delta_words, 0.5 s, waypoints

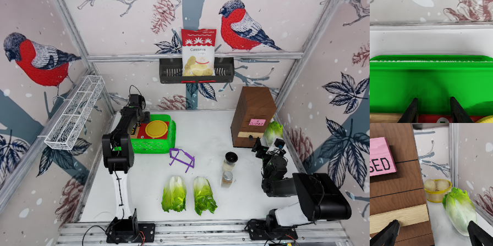R 412 723 497, 24 1 97, 96 14 -24, 93. L -255 770 704, 0 82 57, 100 0 -1, 40. Camera 884, -1 75 66, 100 1 0

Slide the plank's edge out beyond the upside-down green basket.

R right 0 L right 4 down 9 near 43 tipnear 3 close 1
